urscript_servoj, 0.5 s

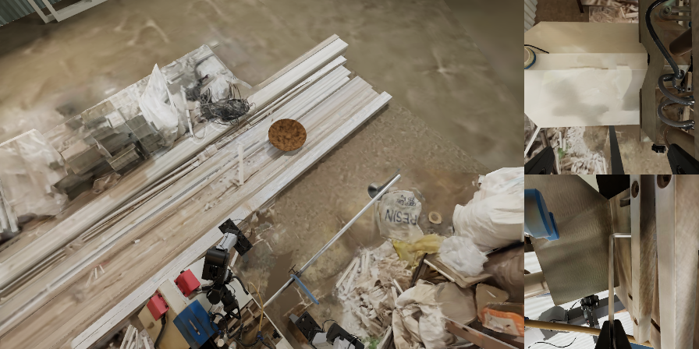R joints 37 122 29 65 -45 75, 230 9 64, 8 94 -34, -14 -32 -94, 4. L joints 13 76 97 -85 7 10, 268 350 366, 46 -2 -89, 0 -100 3, 95. Camera 77 8 1524, -27 -32 -91, -76 65 0
servoj([0.6377, 2.1288, 0.4984, 1.1363, -0.7869, 1.3123]) # right
rq_move(243) # right
servoj([0.2308, 1.3211, 1.6900, -1.4762, 0.1307, 0.1821]) # left
rq_move(0) # left

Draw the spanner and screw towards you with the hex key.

servoj([0.6307, 2.1576, 0.4813, 1.0965, -0.8379, 1.2697]) # right
rq_move(255) # right
